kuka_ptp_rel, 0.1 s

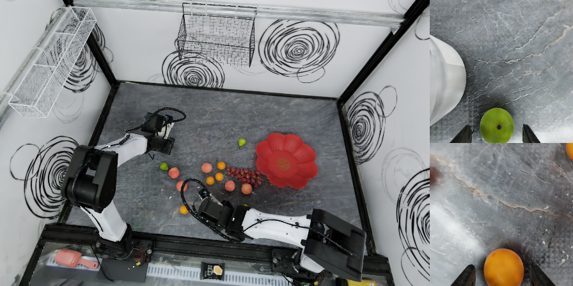R joints 72 95 45 -19 11 25, 135 1 25, 29 27 -92, 70 -71 1, 48. L joints -9 105 59 -17 3 6, 404 234 34, 43 -11 -90, -26 -96 -1, 46. Camera -38 4 896, 48 3 -88, 9 -100 2

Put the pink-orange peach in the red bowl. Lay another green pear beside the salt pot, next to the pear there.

R: PTP_REL {A1 0.60, A2 -2.62, A3 1.06, A4 -4.05, A5 0.93, A6 2.24}
R: GRIP(48.2)
L: PTP_REL {A1 -0.61, A2 -2.23, A3 1.07, A4 -4.18, A5 -1.50, A6 -4.62}
L: GRIP(46.5)
